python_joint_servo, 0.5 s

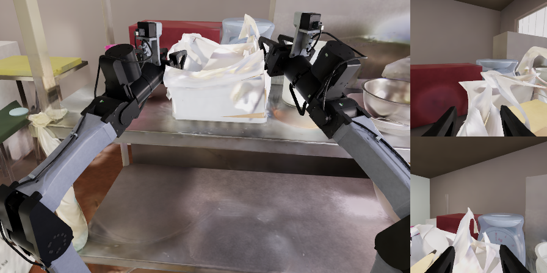R joints 33 87 113 1 1 -1, 357 -82 646, 76 48 44, 53 -85 0, 55. L joints -23 76 101 -5 0 -1, 357 158 608, 87 -37 32, -39 -92 0, 54. Camera -393 10 767, 88 8 -46, 9 -100 2
right.servo_j([0.573, 1.513, 1.966, 0.015, 0.013, -0.022])
right.gripper.move(0.055)
left.servo_j([-0.403, 1.325, 1.756, -0.093, -0.004, -0.013])
left.gripper.move(0.054)

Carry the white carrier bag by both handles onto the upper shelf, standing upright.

right.servo_j([0.574, 1.305, 1.886, -0.156, 0.016, -0.026])
left.servo_j([-0.404, 1.142, 1.745, -0.311, 0.006, -0.013])
left.gripper.move(0.056)
